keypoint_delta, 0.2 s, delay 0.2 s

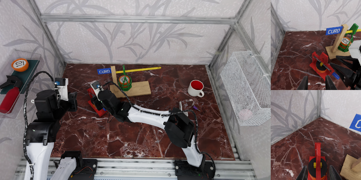R -204 729 475, -63 34 69, 74 0 67, 35. L -284 619 402, 8 46 88, 100 -2 -8, 27. Camera 945, 1 82 57, 100 -1 0

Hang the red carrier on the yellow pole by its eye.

R500500500497500497503500503 L502488497489507501480504495
